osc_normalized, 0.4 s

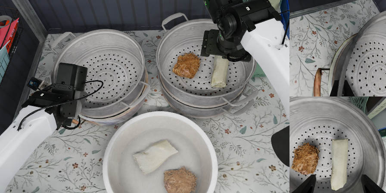R 474 -143 202, 40 -8 -91, -19 -98 0, 74. L 344 319 142, 48 40 -78, 83 -49 26, 9. Camera 3 1 793, 48 11 -87, 6 -99 -10

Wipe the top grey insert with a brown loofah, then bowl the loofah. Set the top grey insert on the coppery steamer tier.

[-0.001, 0.000, -0.002, -0.002, 0.004, 0.001, -0.60, 0.000, 0.000, 0.003, 0.000, 0.000, 0.000, 1.00]
